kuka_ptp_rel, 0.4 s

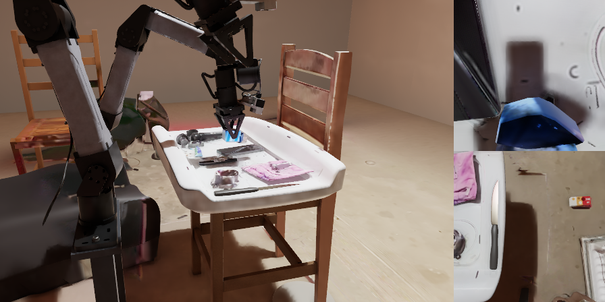R joints -12 76 100 -85 -5 -11, 272 -269 323, 48 0 -88, 0 -100 0, 92. L joints -19 112 90 -61 -3 -23, 380 116 88, 12 3 -99, 7 -100 -2, 39. Camera 56 -914 345, 27 92 -28, 96 -29 -1

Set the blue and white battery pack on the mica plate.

L: PTP_REL {A1 -1.36, A2 -6.13, A3 -11.83, A4 5.19, A5 0.31, A6 0.73}
L: GRIP(34.8)
